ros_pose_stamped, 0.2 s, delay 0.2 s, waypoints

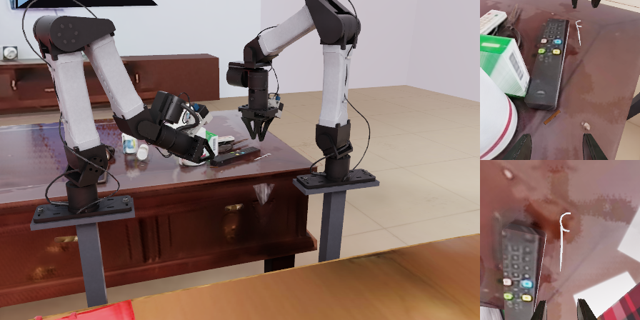R 227 -170 71, 0 -1 -100, -82 -57 0, 26. L 165 1 54, 44 -74 -50, -86 -51 0, 41. Camera -889 218 424, 90 -27 -34, -29 -96 0
right_pose: {position: {x: 0.2275, y: -0.1702, z: 0.0714}, orientation: {x: 0.886, y: -0.463, z: 0.004, w: 0.003}}
right_gripper: {position: 0.0260}
left_pose: {position: {x: 0.1652, y: 0.0008, z: 0.0539}, orientation: {x: 0.754, y: -0.428, z: 0.433, w: 0.246}}
left_gripper: {position: 0.0411}

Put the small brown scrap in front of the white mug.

right_pose: {position: {x: 0.2269, y: -0.1684, z: 0.0648}, orientation: {x: 0.880, y: -0.474, z: -0.005, w: 0.006}}
right_gripper: {position: 0.0259}
left_pose: {position: {x: 0.1663, y: 0.0039, z: 0.0453}, orientation: {x: 0.757, y: -0.430, z: 0.426, w: 0.244}}
left_gripper: {position: 0.0397}
